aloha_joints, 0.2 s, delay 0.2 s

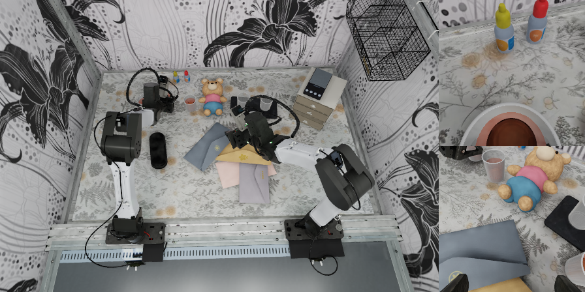R joints 35 94 48 10 0 1, 362 -49 115, 66 46 -59, 57 -82 0, 76. L joints -5 129 77 14 9 5, 571 230 40, 77 -21 -60, -27 -96 0, 49. Camera -166 21 995, 46 -1 -89, -3 -100 0
[-0.090, 2.253, 1.348, 0.249, 0.160, 0.079, 0.53, 0.619, 1.634, 0.838, 0.166, 0.008, 0.015, 0.82]

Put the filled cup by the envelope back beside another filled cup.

[-0.097, 2.270, 1.347, 0.268, 0.169, 0.080, 0.51, 0.619, 1.634, 0.838, 0.166, 0.008, 0.015, 0.83]
